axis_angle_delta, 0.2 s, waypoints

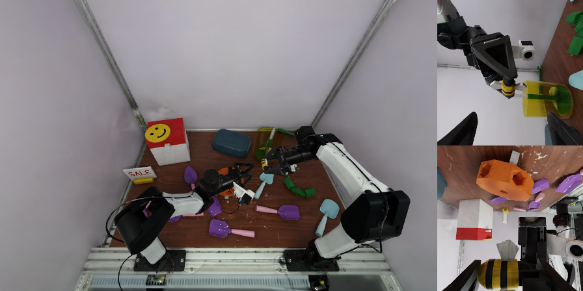R 317 -138 228, 2 82 -57, -100 2 -1, 59. L 292 -67 218, 40 -92 6, -2 -7 -100, 83. Camera -49 63 800, 64 1 -77, 0 -100 -1

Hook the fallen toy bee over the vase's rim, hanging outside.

right position: -0.1 0.0 -0.3; rotation: -0.61 0.07 0.79 0.3; gripper: 1.8
left position: -0.1 -0.4 0.3; rotation: -0.32 -0.55 -0.77 1.1; gripper: 8.4
